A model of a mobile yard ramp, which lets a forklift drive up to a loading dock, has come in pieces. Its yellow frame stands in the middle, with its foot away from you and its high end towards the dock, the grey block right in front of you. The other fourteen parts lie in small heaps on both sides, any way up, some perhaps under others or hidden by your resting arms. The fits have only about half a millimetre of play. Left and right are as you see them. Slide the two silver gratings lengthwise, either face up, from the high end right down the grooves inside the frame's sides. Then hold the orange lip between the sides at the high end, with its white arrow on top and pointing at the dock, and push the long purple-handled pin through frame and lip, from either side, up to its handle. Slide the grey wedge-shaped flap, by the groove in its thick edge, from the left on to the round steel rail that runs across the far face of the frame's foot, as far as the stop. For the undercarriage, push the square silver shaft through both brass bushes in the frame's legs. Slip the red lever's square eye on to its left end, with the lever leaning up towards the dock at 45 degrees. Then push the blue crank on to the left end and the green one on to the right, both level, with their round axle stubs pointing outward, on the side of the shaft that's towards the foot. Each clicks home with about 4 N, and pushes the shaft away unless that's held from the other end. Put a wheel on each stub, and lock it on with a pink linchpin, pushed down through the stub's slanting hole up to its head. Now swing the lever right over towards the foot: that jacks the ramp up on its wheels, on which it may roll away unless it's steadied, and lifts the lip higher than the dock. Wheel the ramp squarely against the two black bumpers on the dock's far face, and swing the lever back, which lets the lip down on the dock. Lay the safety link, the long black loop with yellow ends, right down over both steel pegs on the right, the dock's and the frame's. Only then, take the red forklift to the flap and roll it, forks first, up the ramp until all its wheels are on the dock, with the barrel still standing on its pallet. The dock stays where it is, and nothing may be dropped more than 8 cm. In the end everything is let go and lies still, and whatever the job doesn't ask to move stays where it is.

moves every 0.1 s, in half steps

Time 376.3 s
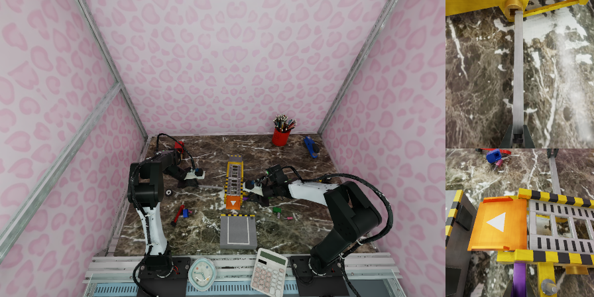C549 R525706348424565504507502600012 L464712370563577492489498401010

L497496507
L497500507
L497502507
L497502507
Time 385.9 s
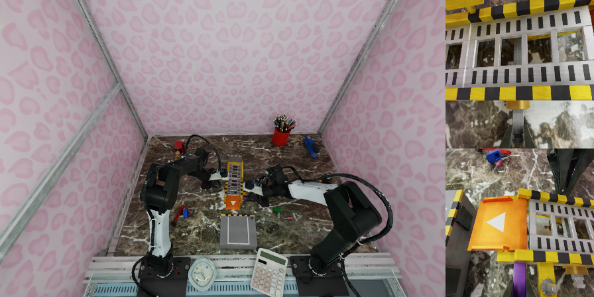C549 R525706348424565504507502600012 L493712368563578492490498401010

L509498496
L507500496
L507500496
L507498496
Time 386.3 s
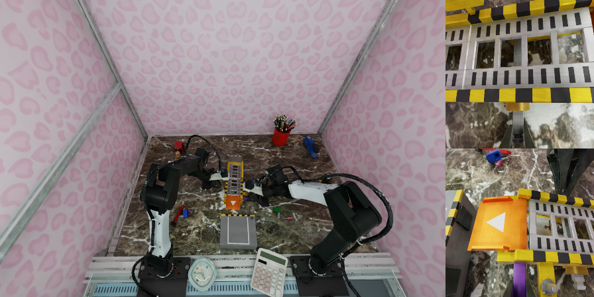C549 R525706348424565504507502600012 L493712368563577492490498400010

L507500496
L505498497
L503498497
hold
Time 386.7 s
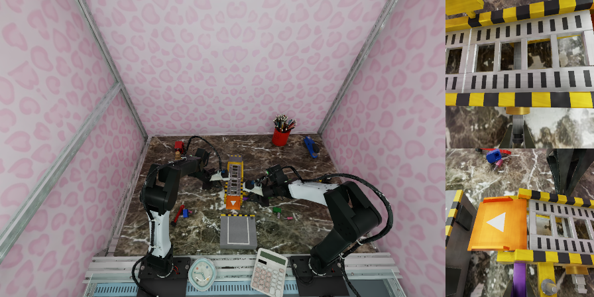C549 R525706348424565504507502600012 L494712368563577494490500400010

hold
hold
R500500498500500500514 L500500498500500498514
R500502498498500500508 L500500498500500500509
R501502496
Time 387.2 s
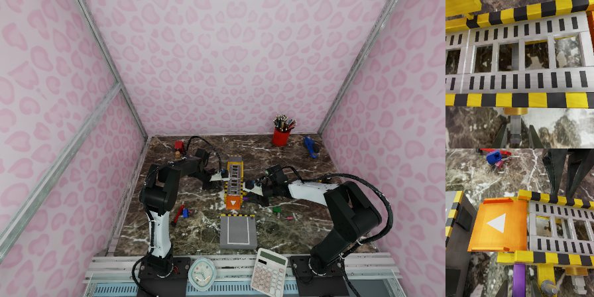C549 R524706349424564504507502600022 L494712368563577493490500400020

R502504498
R505502497 L495500503
R509502496 L491498506
R513500495 L489494505
R518496496 L487490505
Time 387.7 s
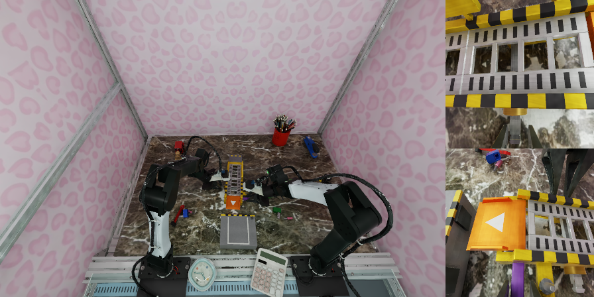C549 R525706349424565505507501600020 L494712367563577493490499400020

R521492495 L485484505
R525486493 L479476509
R529480492498504500500 L471470508500496502500
R530472489500508502500 L466466503499494504500
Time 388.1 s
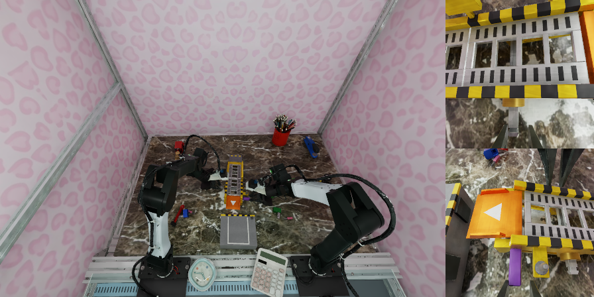C549 R529706349425565506509502600020 L492710367563577493491498400020

R532474485498518502500 L460466494496486509500
R535480480496528501500 L454470485493480516500
R532490479494540499500 L443482475487470523500
R529492483496548499500 L433498463481462533500
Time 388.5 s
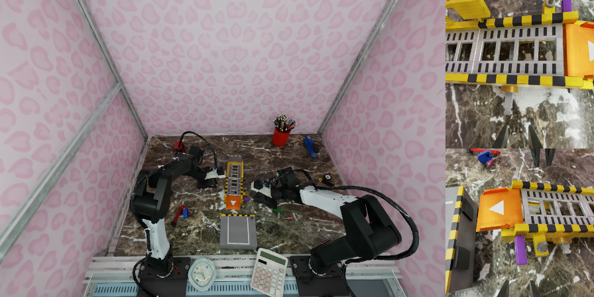C549 R534702346426565516522501598020 L488703364561579497500496400020

R529494492496554499500 L426510461476456538500
R528494496498558500500 L422514460476452540500
R529496500498562500540 L420516462476450540535
R531498501498564500540 L418516461476450542535
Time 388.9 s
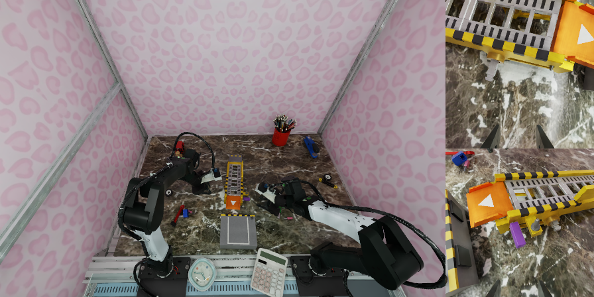C549 R538702343433566534545501589048 L480702357550587499521487403044

R534498505498564500523 L418516463476450542521
R536498506498566502500 L418518461474450542500
R538500504498566502500 L417520459474450542500
R540502504500568502500 L416520455474450542500
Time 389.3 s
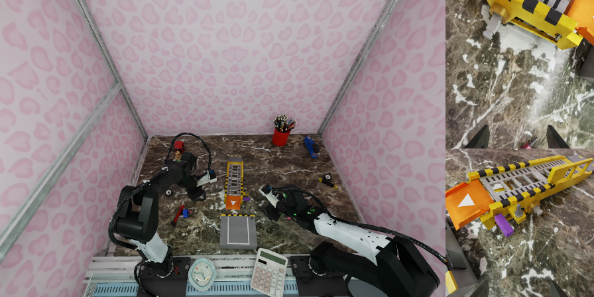C549 R542702341445567550568501574059 L472702351537593499543482412054

R542502505500568502500 L416520453475450544500
R544504505500570502500 L414518453475450544500
R548506504500570500500 L414518453475452544500
R551512499500572500500 L414520451475452544500
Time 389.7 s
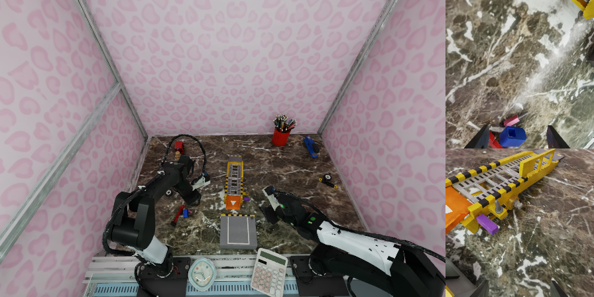C549 R544702340460566563585501553059 L463703344523597496564482425054

R557514498500572498500 L413522449475452544500
R561516497500574498500 L415520447475452544500
R563516497502574498500 L415520447475452544500
R561514497503570497500 L417518448475454544500
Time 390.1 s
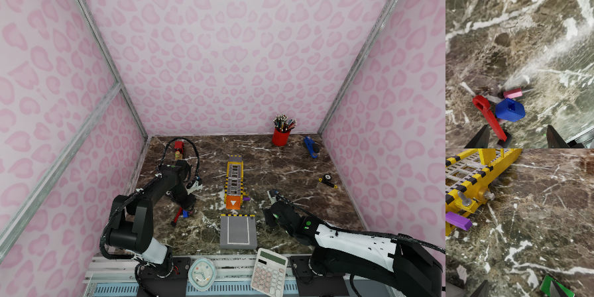C549 R550706338480569570596500527059 L455705337510599489581485443054

R549504502506556499500 L432516460479466537500
R544494505508554500500 L437514463483470532500
R536490506508548500500 L441514466484474530500
R530490506508544500500 L443512465484476530500
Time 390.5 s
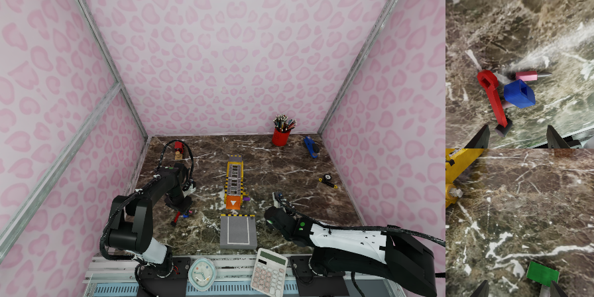C549 R554708336496569572600499506059 L449707333503599484590490457054

R528488506510538500500 L450510470486482528500
R528490504510536498500 L455508473487484525500
R527490502510536498500 L455508473487486523500
R527492502510536498500 L455508473486486521500
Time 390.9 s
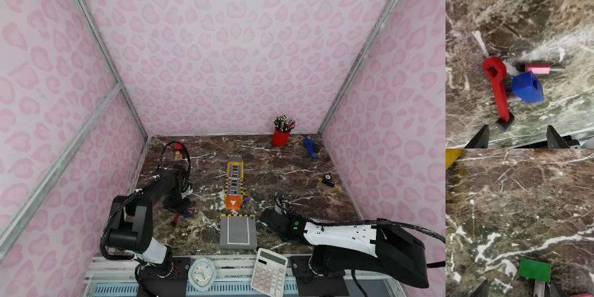C549 R556709336507569572600499491059 L446707331500598481593493464054

R527490502510532498500 L458508476486490521500
R529492500509530496500 L465506479488494519500
R527492500509530496500 L469504482489496517500
R523490501509524494500 L471504482489498517500
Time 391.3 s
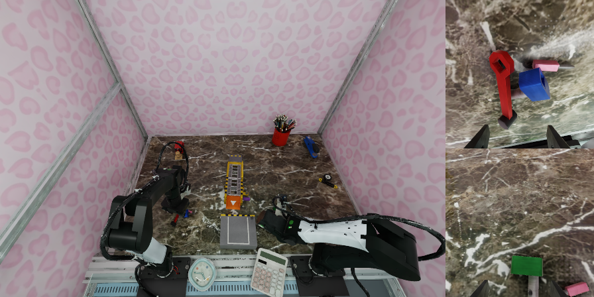C549 R558711335515570570598500479060 L445708331498598480594495467055

R519486504509516494500 L471504482489498515500
R518482506509510494500 L471504482489498515500
R514482507509508494500 L476504485490500512500
R512482508509506494500 L481506490492500510500
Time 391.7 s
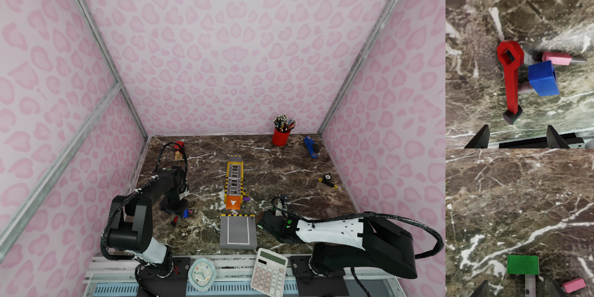C549 R559711335518569570597500475060 L443708329494597478595498468055

R512482508509506494500 L490506492493500506500
R511486506509504494500 L495504497
R509490504505502495500
R504494501
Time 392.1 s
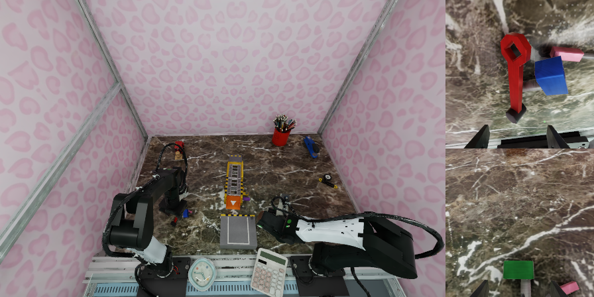C549 R561709335521567572596498473060 L442708328492597475595500468055

hold
hold
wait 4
R499512506493500504500
R499524515486500509500
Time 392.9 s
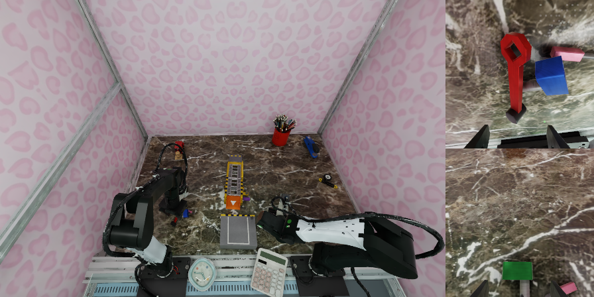C549 R561709336522566572596498473060 L441708328492596475595500468055

R499532515486500509500
R494538511487496507500
R491542504491492504500
R496544501490494502500
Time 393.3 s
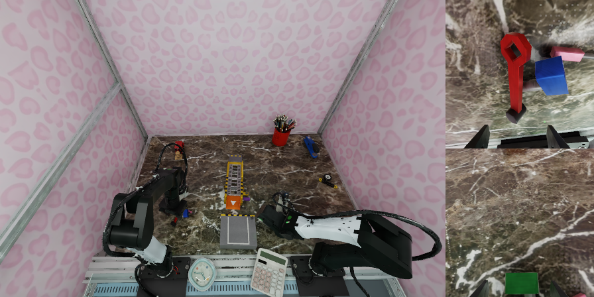C549 R561711339520568570596501472060 L441708328492596475595500468055

R502544500492496502500
R504540499492496502500
R503536497492496502500
R503534495492496502500
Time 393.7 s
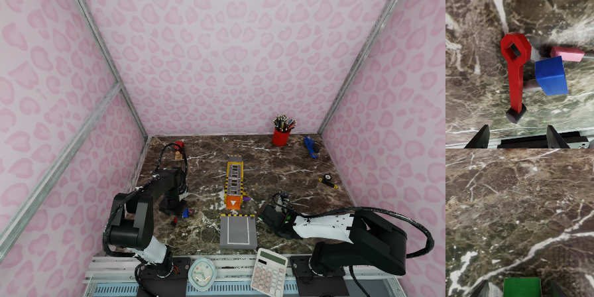C549 R561714340520569570596501472060 L441708328492596475595500468055

R503530493492496502500
R505530493492496500500
R506526490492496500500
R506526490492496500500
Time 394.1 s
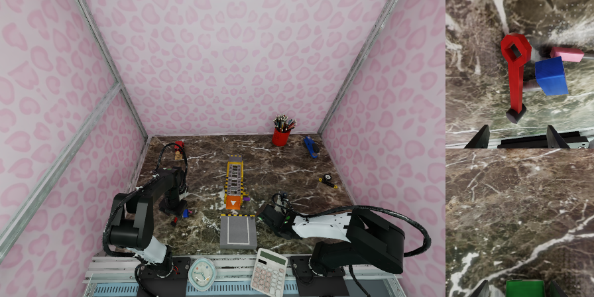C549 R560715341519568570596501472060 L442708328492597475595500468055

R506526489492496500500
R506524489492498500500
R506520490492498500500
R501512496
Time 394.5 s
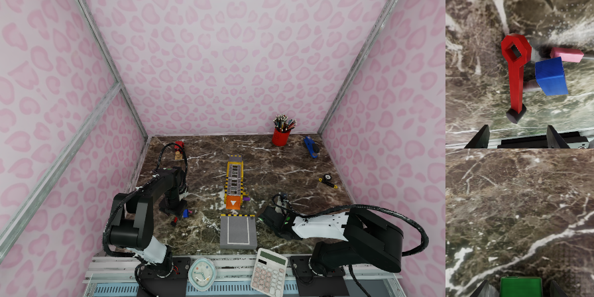C549 R561717340519570569596500473060 L442708329492597475595500468055

R502506498496500501466
R500502498498500500466
R500500500500500500480
R500500500500500500489
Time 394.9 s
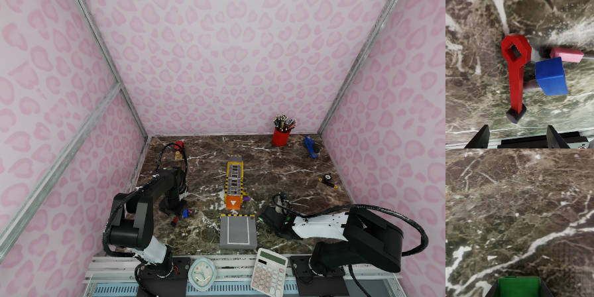C549 R561718339518571568596500474037 L442708329492597475595500468055

R500500500500500498489
R500500500500500500489
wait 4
R500494500
R500488500
R500478500
R500470500
R497460503
R491454506
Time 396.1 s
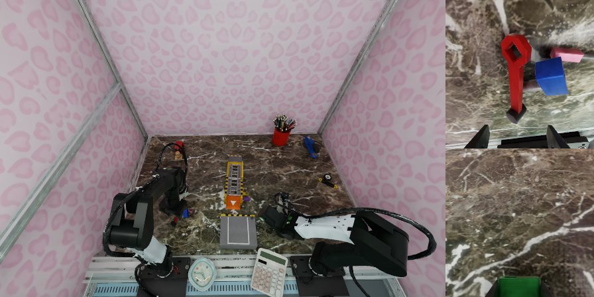C549 R562715339519572567596499474037 L442708329492597475595500468055

R491462506
R493472504
R497482503
R495482505
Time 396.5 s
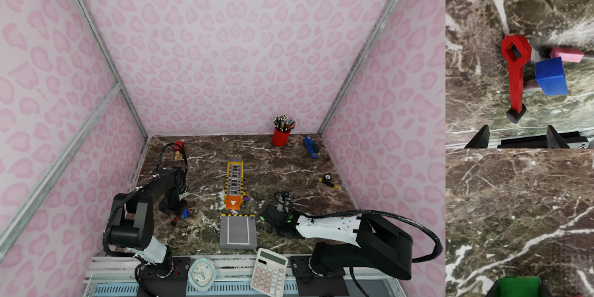C549 R562714338520572566596498474037 L442708329492597475595500468055

R492482508
R490480508505500503490
R490482508505500503490
R493488506
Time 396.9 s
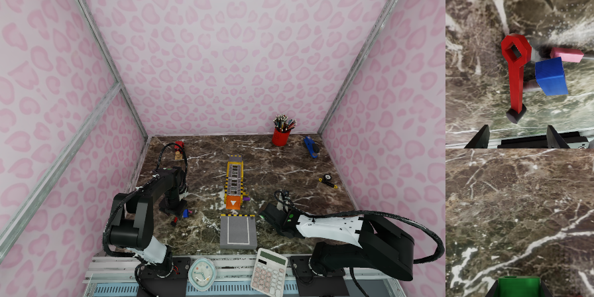C549 R561712339519572567596500474037 L442708329492597475595500468055

R498494502
hold
hold
R497498507502494500490
R496498511502488502490
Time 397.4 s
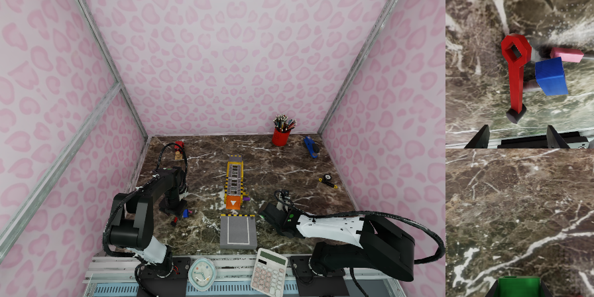C549 R561711339518571568597500475037 L442708329492597475595500468055

R490498519504476501490
R484504522502466502490
R480512523500454500490
R471514525500446500490
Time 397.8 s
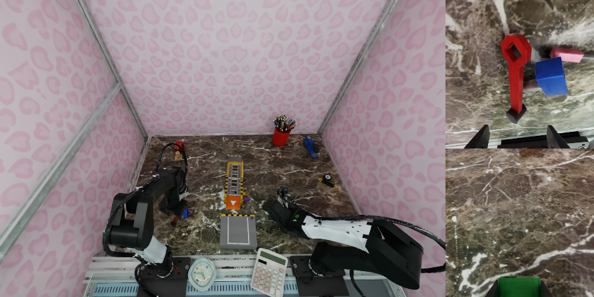C549 R560710343509570571599500487037 L442708329492597475595500468055

R461510527503440503490
R453506529503436505490
R449502529506434507490
R447496530508432507490
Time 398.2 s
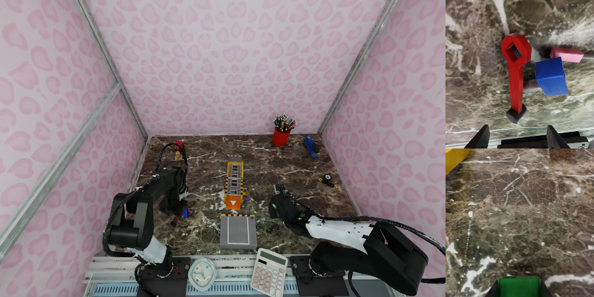C549 R558711347492571570599501511037 L442708329492597475595500468055

R445496528508430507490
R446500526508430507490
R446500524508430507490
R442494525510430510490
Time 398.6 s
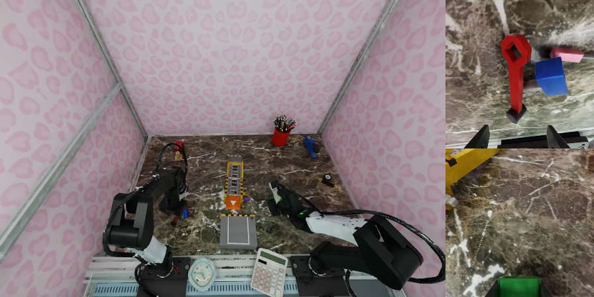C549 R555714351474572564593501536037 L442708329492597475595500468055

R438486528513428512490
R436476534515428513490
R437470538518428515490
R438470534518428515490
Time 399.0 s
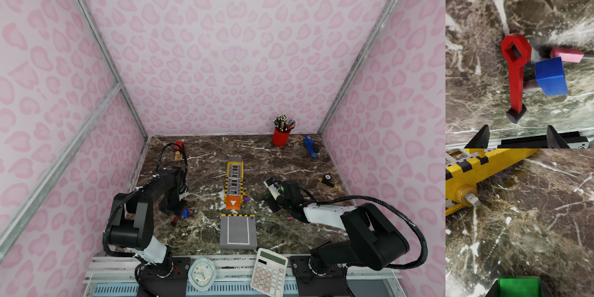C549 R550714356457571555580502560037 L442708329492597475595500468055

R443476529516428515490
R443480523513428514490
R449484517509430512490
R451488511507430513490
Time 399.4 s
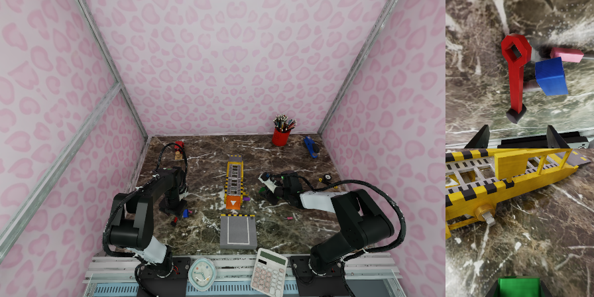C549 R545712363441568544560501580037 L442708329492597475595500468055

R454492506505430513490
R457498501503432514490
R458500497503434512490
R458502493501436514490
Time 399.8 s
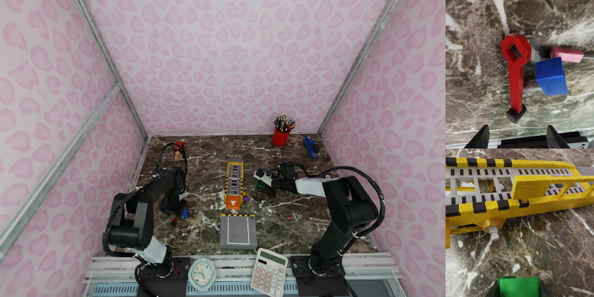C549 R540712368431567528536498593037 L442708329492597475595500468055

R458504487499446513490
R461506480497456513490
R467506472495466513490
R470504474493474514490
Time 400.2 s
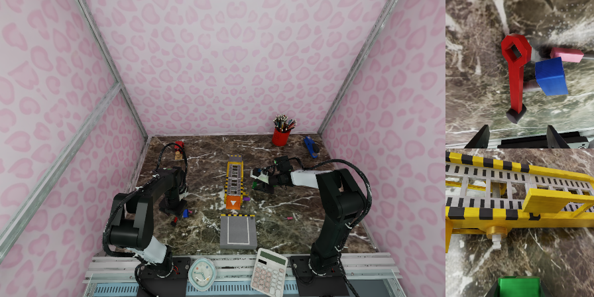C549 R536713370428567517520497598037 L442708329492597475595500468055

R468504476493478514490
R467504481493482516490
R468504483495486515490
R472504484493488514490
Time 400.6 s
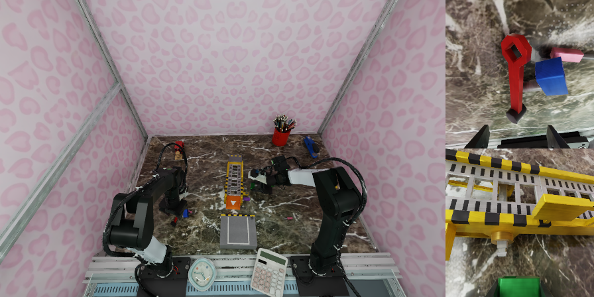C549 R534714369427567513515498599038 L442708329492597475595500468055

R476500485495488515490
R481498488497490515490
R483496487495492515490
R483496487495492515490
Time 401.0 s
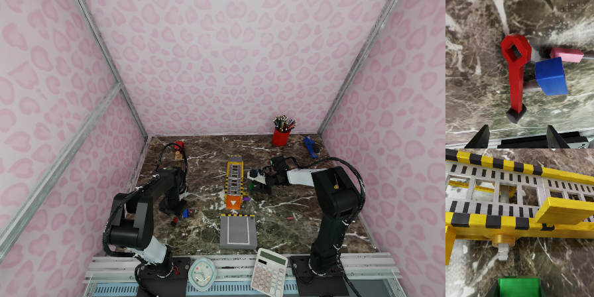C549 R533715369427567512515498599038 L442708329492597475595500468055

R483496487495492515490
R485496489497492513490
R490494490498494511490
R492494493499496506490
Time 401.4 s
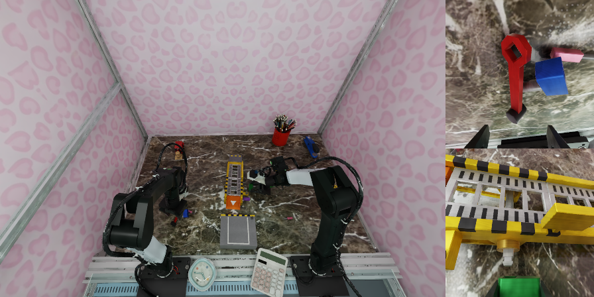C549 R531714368423564509512500599038 L442708329492597475595500468055

R495496495
R499500496
R501502496
R502502498
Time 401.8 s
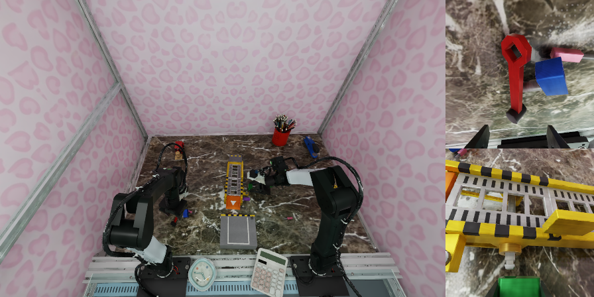C549 R531714368422562508511500599038 L442708329492597475595500468055

R502502498
R502504498
R502502498
R502502498
R502502498
R502502498
R502502498
R500502498
R498500498
R496500499498500498490
R496498501
hold
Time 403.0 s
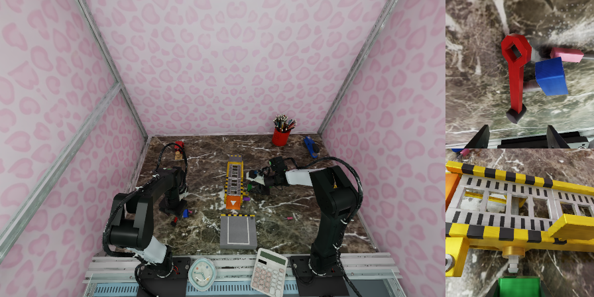C549 R530714367422563507510501599038 L442708329492597475595500468055

R499498504
R499496506
R499496506
R499496506
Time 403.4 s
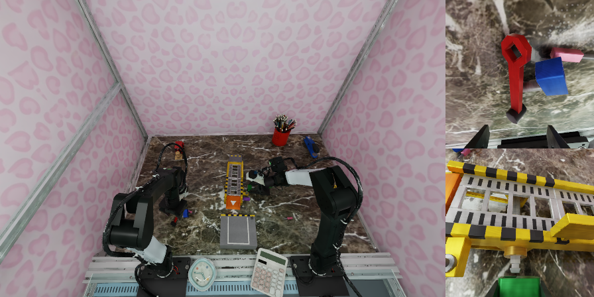C549 R530714366422563507510502599038 L442708329492597475595500468055

R500496508
R500496508
R500496508
hold
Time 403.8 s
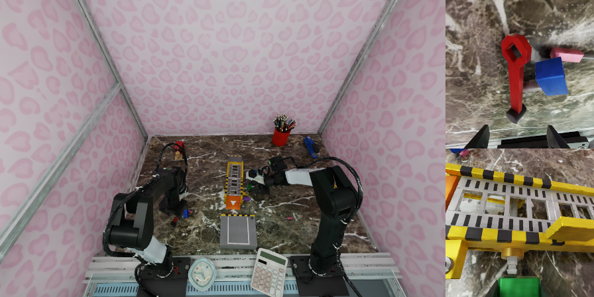C549 R530713367423563508511501599038 L442708329492597475595500468055

hold
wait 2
L498500500497502495500
L498498500492502490500
L497498503486502481500
